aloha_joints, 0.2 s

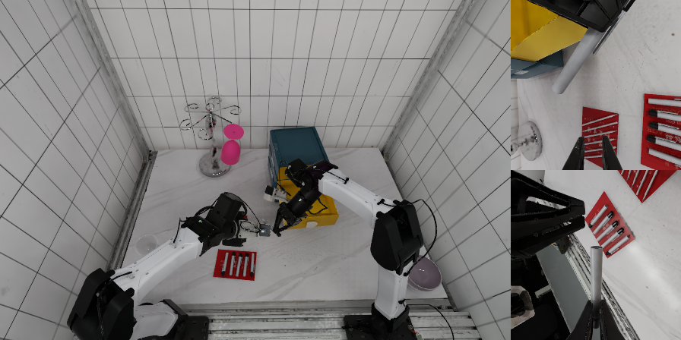R joints 32 112 96 -75 -45 -8, 250 -6 171, -39 59 -71, 49 -52 -70, 9. L joints -35 73 49 -28 5 62, 269 94 148, 44 -43 -79, -86 5 -51, 15. Camera -125 73 906, 64 -1 -77, -1 -100 1
[-0.611, 1.273, 0.859, -0.494, 0.090, 1.082, 0.16, 0.558, 1.958, 1.682, -1.301, -0.786, -0.141, 0.10]

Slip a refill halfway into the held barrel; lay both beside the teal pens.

[-0.521, 1.352, 0.932, -0.614, 0.150, 0.757, 0.10, 0.559, 1.961, 1.679, -1.299, -0.787, -0.138, 0.00]
